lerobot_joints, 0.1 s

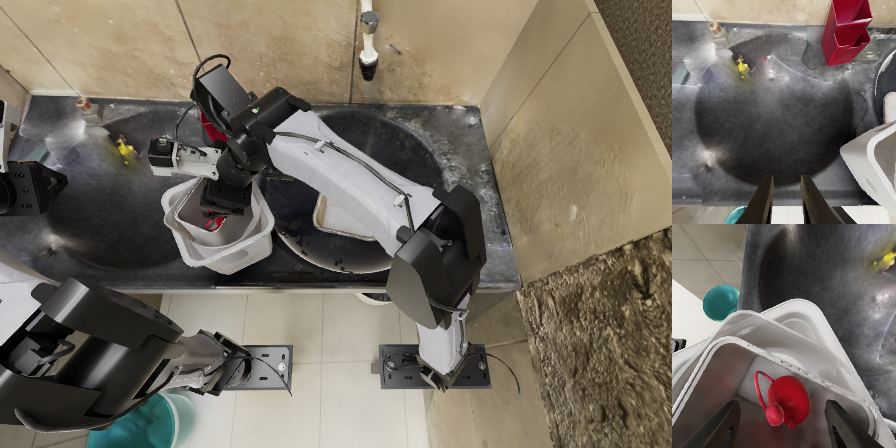R joints 47 113 108 -56 -27 -39, 268 216 192, -6 62 -78, 100 6 -3, 62. L joints 58 87 94 -73 33 50, 253 426 265, 63 0 -77, 0 -100 1, 21. Camera -5 14 701, 40 -2 -92, -1 -100 2
{"right_j1.pos": 47.4, "right_j2.pos": 113.2, "right_j3.pos": 107.8, "right_j4.pos": -56.5, "right_j5.pos": -26.9, "right_j6.pos": -39.1, "right_grip.pos": 67, "left_j1.pos": 57.6, "left_j2.pos": 87.5, "left_j3.pos": 94.3, "left_j4.pos": -72.5, "left_j5.pos": 33.3, "left_j6.pos": 50.3, "left_grip.pos": 23}

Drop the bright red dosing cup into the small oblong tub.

{"right_j1.pos": 46.7, "right_j2.pos": 111.5, "right_j3.pos": 106.2, "right_j4.pos": -55.5, "right_j5.pos": -26.5, "right_j6.pos": -38.9, "right_grip.pos": 69, "left_j1.pos": 57.6, "left_j2.pos": 87.5, "left_j3.pos": 94.3, "left_j4.pos": -72.5, "left_j5.pos": 33.3, "left_j6.pos": 50.3, "left_grip.pos": 24}
